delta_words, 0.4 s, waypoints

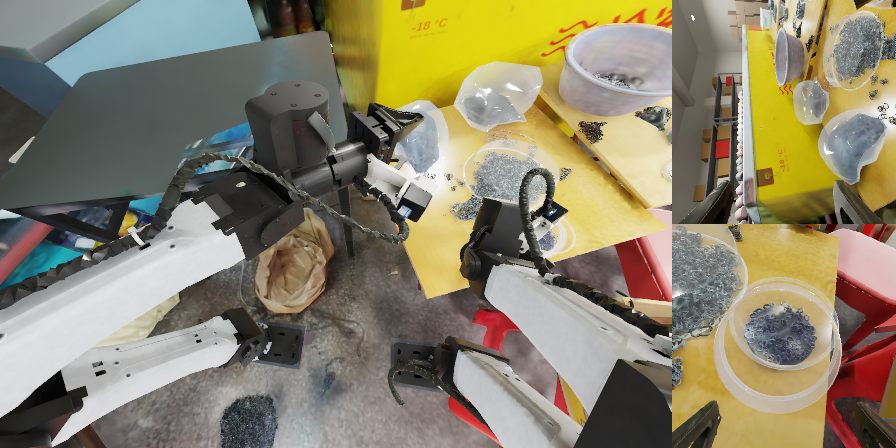R 341 486 170, 76 57 30, 46 -15 -88, 93. L 78 247 257, 83 22 51, -18 98 -12, 69. Camera 548, -10 89 45, 99 11 0

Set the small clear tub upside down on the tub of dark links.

R right 12 down 11 away 13 tipaway 1 ccw 1 tipleft 1 open 1 L tipaway 0 open 1
